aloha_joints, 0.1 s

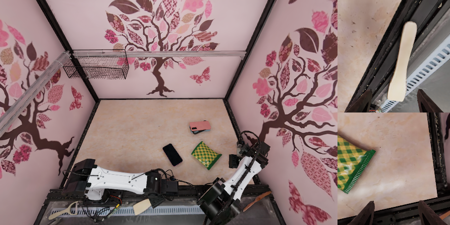R joints -52 52 44 -67 -8 -39, 126 -425 117, 27 -11 -96, -22 -97 5, 60. L joints -91 97 70 -68 -1 -31, -4 24 80, 3 7 -100, -87 -49 -6, 62. Camera -130 -45 877, 64 -2 -77, -2 -100 0
[-1.590, 1.686, 1.229, -1.179, -0.026, -0.541, 0.67, -0.901, 0.915, 0.766, -1.161, -0.146, -0.672, 0.65]

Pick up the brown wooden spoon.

[-1.596, 1.680, 1.173, -1.075, 0.006, -0.482, 0.67, -1.324, 0.874, 0.702, -1.141, -0.253, -0.719, 0.58]
